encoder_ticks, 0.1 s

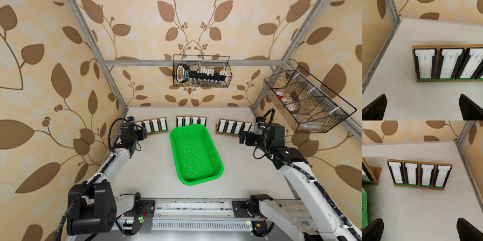R joints 4 58 54 -35 7 5, 318 -305 228, 78 -7 -63, -8 -100 0, 94. L joints 4 75 44 -4 -7 -4, 387 354 155, 79 19 -58, 21 -98 -2, 93. Camera -47 61 792, 63 1 -77, 1 -100 -1
2088,2705,2661,1652,2124,2104,94,2097,2900,2548,1998,1971,2003,93

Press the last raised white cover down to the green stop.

2088,2705,2661,1652,2124,2104,94,2094,2849,2562,1982,1965,1995,94
